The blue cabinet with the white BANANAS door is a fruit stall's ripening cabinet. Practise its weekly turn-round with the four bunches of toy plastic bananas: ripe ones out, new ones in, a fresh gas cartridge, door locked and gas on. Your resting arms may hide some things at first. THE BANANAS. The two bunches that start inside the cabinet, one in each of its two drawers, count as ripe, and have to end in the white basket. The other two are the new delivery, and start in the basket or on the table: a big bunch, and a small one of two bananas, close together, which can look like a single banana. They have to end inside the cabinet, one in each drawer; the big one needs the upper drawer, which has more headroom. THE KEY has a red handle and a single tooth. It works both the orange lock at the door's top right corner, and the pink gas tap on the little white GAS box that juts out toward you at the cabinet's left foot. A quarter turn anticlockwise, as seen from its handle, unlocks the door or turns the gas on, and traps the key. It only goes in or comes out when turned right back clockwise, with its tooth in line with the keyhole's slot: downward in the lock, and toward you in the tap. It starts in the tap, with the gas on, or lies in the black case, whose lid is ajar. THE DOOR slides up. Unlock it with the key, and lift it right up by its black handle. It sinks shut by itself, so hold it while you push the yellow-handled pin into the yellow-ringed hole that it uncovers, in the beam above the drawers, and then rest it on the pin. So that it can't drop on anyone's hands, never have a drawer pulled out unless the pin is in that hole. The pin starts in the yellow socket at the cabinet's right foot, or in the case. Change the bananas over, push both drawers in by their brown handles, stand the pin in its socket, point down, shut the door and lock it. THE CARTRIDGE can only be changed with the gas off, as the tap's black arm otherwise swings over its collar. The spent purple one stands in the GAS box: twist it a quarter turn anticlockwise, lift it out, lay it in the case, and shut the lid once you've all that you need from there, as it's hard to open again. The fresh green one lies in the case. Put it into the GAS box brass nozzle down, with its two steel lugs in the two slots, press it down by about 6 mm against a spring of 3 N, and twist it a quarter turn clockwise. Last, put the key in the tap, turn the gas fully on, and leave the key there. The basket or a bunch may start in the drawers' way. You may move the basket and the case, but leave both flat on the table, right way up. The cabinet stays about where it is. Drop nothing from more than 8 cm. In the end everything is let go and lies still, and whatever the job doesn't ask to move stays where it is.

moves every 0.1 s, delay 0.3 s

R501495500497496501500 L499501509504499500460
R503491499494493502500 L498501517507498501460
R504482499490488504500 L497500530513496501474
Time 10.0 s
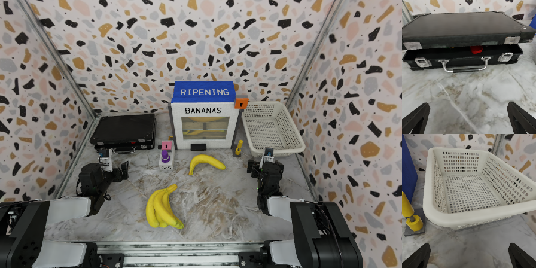C550 R570679365527534590596488475095 L406684362497544590600500503095

R503475501488484505500 L495492541520494502494
R500478500484480506500 L495482549524494502500
R496486496481477506500 L495474551526494502500
R495494494477477507500 L495471546522495501500
R494494494476477508500 L496475540517497501500
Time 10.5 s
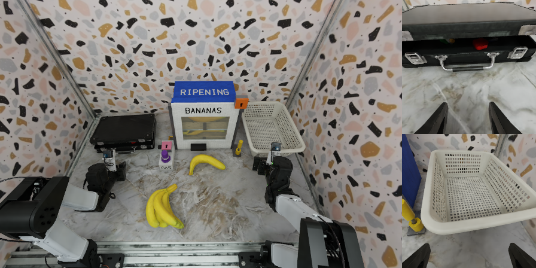C550 R574671365519540590598490483095 L405693368494543590600502506051

R498496503475482507500 L498481525511498500500
R502503511472488506500 L500488513507499500500
R506512517471495505500 L500493504504499500500
R511515520471501503500 L500495503503499500500
R515514520472504502500 L500496503
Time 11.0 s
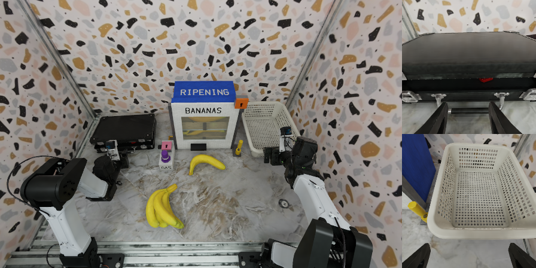C550 R577663368499559581600495505095 L403688384490526596599501510051

R516513518473506500500 L501496503
R511511510478505500500 L501496503
R507513504479503500500 L501496503
R505514501481502500500 L501497503
R505512503482502500500 L501496503
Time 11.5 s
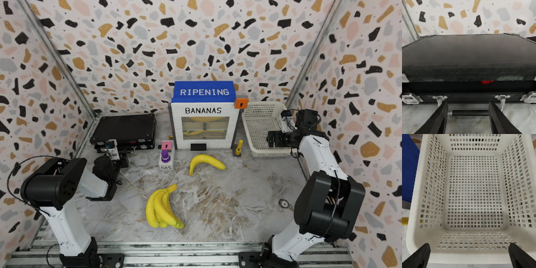C550 R584665380498579561600500504095 L403687384489525596599501511051

R503512502484501500500 L501497503
R501510499487501500500 L502497503
R500508497488501500500 L502497503
R500507497489501500500 L502497503
R501507500490500500500 L501497503
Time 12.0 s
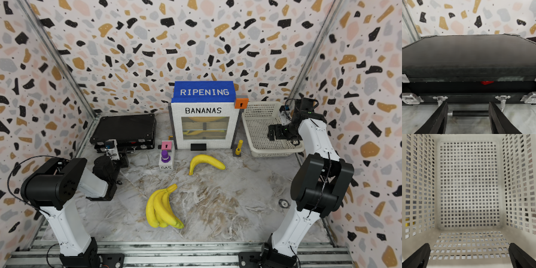C550 R587668384500589546600500502095 L403687384489525596599501511051

R501508501490500501500 L501497503
R500509499490500501500 L501498502
R499507496492500501500 L501498502
R497506493493500501500 L501498502
R497504493495500500500 L501498502
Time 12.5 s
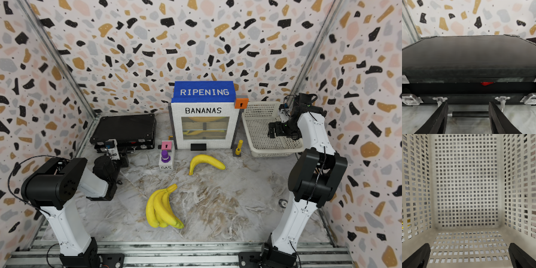C550 R588669386500592539600500501095 L403687384489524596599501511051

R498503496496500500500 L501498502
R498503497497500500500 L501498502
R498503497497500500500 L501498502
R498503498497500500500 L501499501
R498503497497500500500
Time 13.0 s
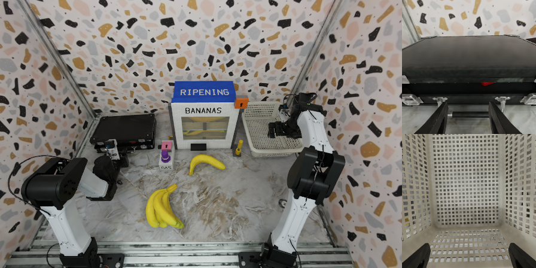C550 R588670385500593536600500501095 L403687384489524596599501511051

R497503498497500500500
R497503498497500500500
R497503498
R498503498
R498503498
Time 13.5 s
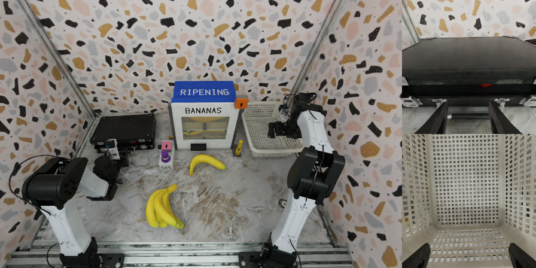C550 R588670385500594535600500501095 L403686385489523597599501511051

R499503498
R499503498
R499503498
R499503498
R499515496495500500500 L499502506
R498528495493500500500 L499503511
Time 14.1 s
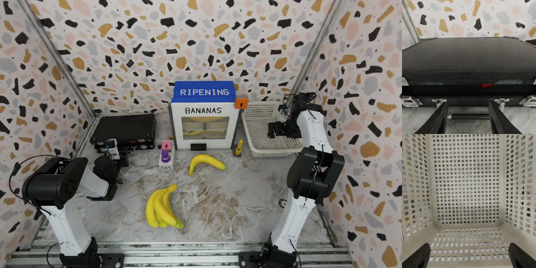C550 R588670385500594535600500501095 L403686385489523597599501512051

R498540492490500501500 L498504516
R498548490489500501500 L497504517
R499539483490500500500 L496506517499501500500
R500526477493500500500 L496508516
R500512467494500499500 L497509510497501500500
R502499460497500499500 L498506505
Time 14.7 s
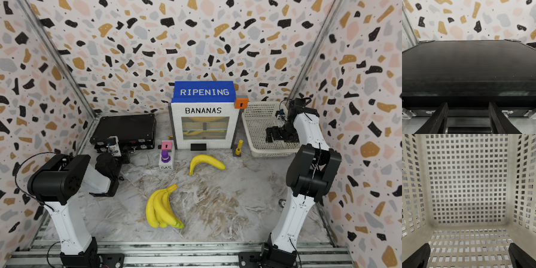C550 R588680382499596527600501501095 L403686390489521597599501512051

R501489466 L497504501
R504487463499500499500 L497503501
R504490461498499498500 L497503501
R503495463496499499500 L498503501
R502496458495499499500 L497494504500501500500
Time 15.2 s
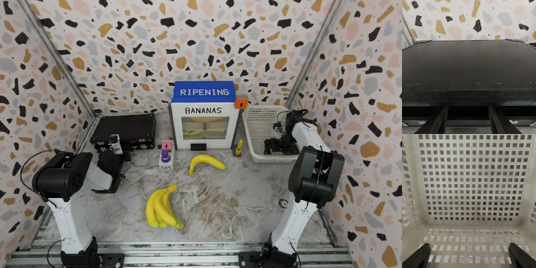C550 R586686370498598519600502501095 L403688393489521597599501511051

R502497454494499500500 L497484507502501500500
R501497458495499500500 L497482507
R502497455495499500500 L497471509504501501500
R501497453495499500500 L496461511506501501500
R500498460495499500500 L496459511507501501500
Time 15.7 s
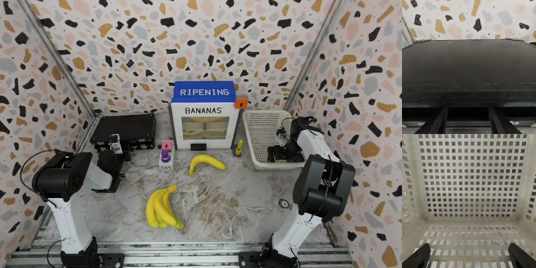C550 R587685358499598518600501501095 L403688393489522597599501511051

R500497457495499500500 L496448514510501501500
R500498455495499500500 L495440515512500501500
R499499447495499500500 L495432517513500501500
R499499443494498500500 L495428517514500501500
R498499444494498500500 L494429518513500501500
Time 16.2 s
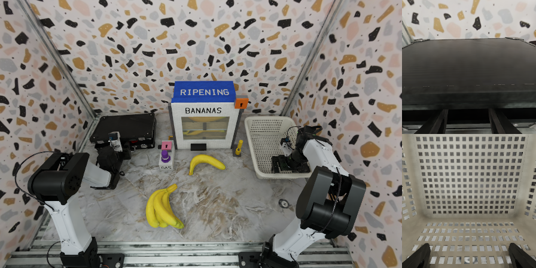C550 R588685345499599515600500501095 L403686395490526596599501511051

R498500444494498500500 L494433518511500501500
R497501445494498501500 L494437519510500501500
R496501447493498501500 L494439521509500501500
R495501461494497502500 L494442523508500501500
R494502475494497502500 L493444524507501501500
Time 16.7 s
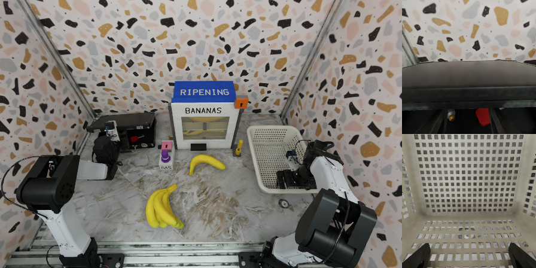C550 R589684327501599514600499500095 L403671401489519598599500511051

R494502484495497502500 L493447525506501501500
R494503487495498502500 L493450526505501501500
R494503487495498502500 L493455528505500501500
R494503487495499502500 L493461530504500501500
R494503487495499502500 L493470532503501501500
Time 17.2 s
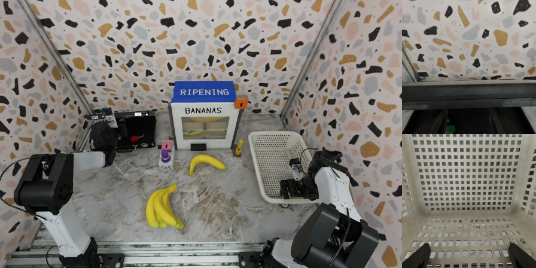C550 R589684319501599512600499500095 L402658411489516598599500511051

R494503487495499502500 L492477532
R494503487495499502500 L494483522
R494503487495499502500 L494487519
R495502488496499502500 L495489517
R496501491497499502500 L494489519
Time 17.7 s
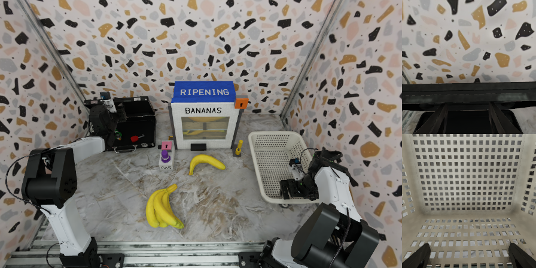C550 R589684319501599512600499501095 L401648424489512599599499511051

R498499495 L495491515
R499499497 L495494512
R500499498 L495496511
R500499498 L496497511499501501500
R500499498 L495498510
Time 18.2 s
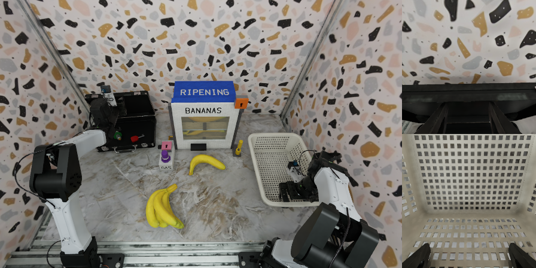C550 R588684316499600508600501502095 L401645430489512599599499511051

R500499498 L495497510
R501499499 L495497510498501501500
R501498499 L495496507
L495495504
L495493502
